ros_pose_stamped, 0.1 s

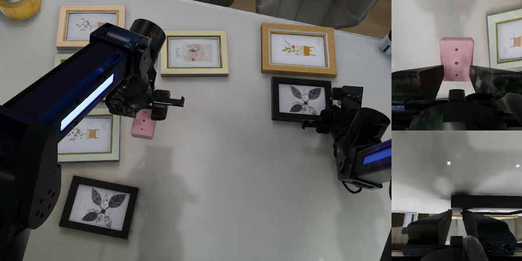R 528 -368 22, 81 -3 -59, 3 100 -1, 16. L 450 69 125, -2 -8 -100, 12 99 -8, 36. Camera 153 -13 846, 35 -3 -94, 2 -100 4
right_pose: {position: {x: 0.5278, y: -0.3679, z: 0.0220}, orientation: {x: 0.010, y: 0.892, z: -0.012, w: 0.453}}
right_gripper: {position: 0.0162}
left_pose: {position: {x: 0.4498, y: 0.0691, z: 0.1253}, orientation: {x: -0.062, y: -0.997, z: 0.040, w: 0.005}}
left_gripper: {position: 0.0355}

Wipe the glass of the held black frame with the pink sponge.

right_pose: {position: {x: 0.5299, y: -0.3685, z: 0.0231}, orientation: {x: 0.007, y: 0.889, z: -0.011, w: 0.457}}
right_gripper: {position: 0.0000}
left_pose: {position: {x: 0.4489, y: 0.0686, z: 0.1231}, orientation: {x: -0.062, y: -0.997, z: 0.045, w: 0.009}}
left_gripper: {position: 0.0240}
